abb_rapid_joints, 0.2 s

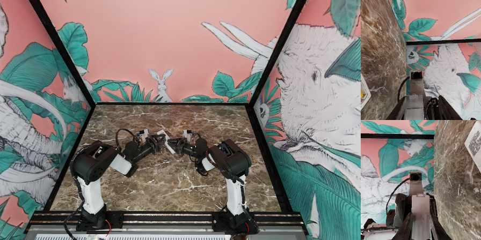R joints 28 116 38 77 -39 90, 349 2 121, 39 92 -1, -1 0 -100, 24. L joints -32 112 32 81 22 -90, 367 34 133, 64 -77 2, -1 1 100, 43. Camera -119 -57 880, 63 0 -77, 1 -100 0
T_ROB_R: MoveAbsJ [28.2,115.6,38.3,77.2,-39.3,89.8], vmax, fine, tool0;
T_ROB_R: g_MoveTo 23.8;
T_ROB_L: MoveAbsJ [-32.2,111.9,32.2,80.8,22.1,-89.7], vmax, fine, tool0;
T_ROB_L: g_MoveTo 43.1;

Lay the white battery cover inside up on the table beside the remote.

T_ROB_R: MoveAbsJ [28.2,115.6,38.3,77.2,-39.9,89.9], vmax, fine, tool0;
T_ROB_R: g_MoveTo 19.2;
T_ROB_L: MoveAbsJ [-32.5,113.5,32.7,79.5,22.2,-89.1], vmax, fine, tool0;
T_ROB_L: g_MoveTo 41.9;
